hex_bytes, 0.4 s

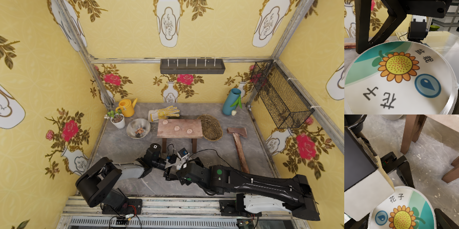R 46 705 242, -39 75 54, 82 2 57, 80. L 37 764 241, 94 20 -27, -26 -5 -96, 72. Camera 890, -2 77 63, 100 2 0

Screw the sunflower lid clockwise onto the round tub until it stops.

7F47D37E88497E27C60007E78207FD7C37FF7FF4FB
